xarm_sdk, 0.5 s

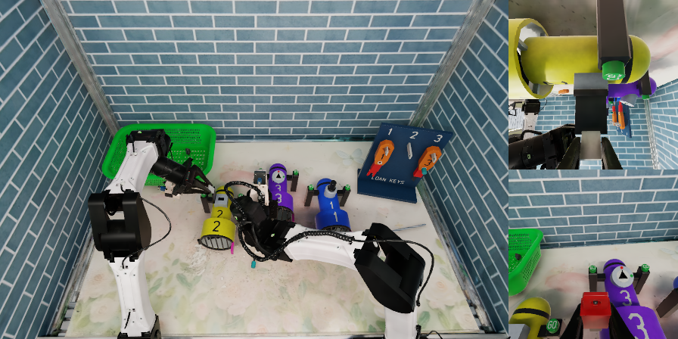R 393 25 179, 96 -8 -25, -8 -100 0, 23. L 404 181 165, -5 -78 -63, 100 -9 2, 18. Camera -106 45 886, 63 0 -78, -1 -100 0
right.set_servo_cartesian([392.8, 25.2, 179.1, -179.0, -75.3, -5.5])
right.set_gripper_position(210)
left.set_servo_cartesian([404.2, 181.3, 165.0, 178.2, 51.1, 83.6])
left.set_gripper_position(162)

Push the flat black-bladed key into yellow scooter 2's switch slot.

right.set_servo_cartesian([389.5, 50.3, 190.1, -179.3, -75.3, -5.0])
right.set_gripper_position(0)
left.set_servo_cartesian([406.8, 196.0, 156.6, 179.3, 50.3, 84.7])
left.set_gripper_position(121)
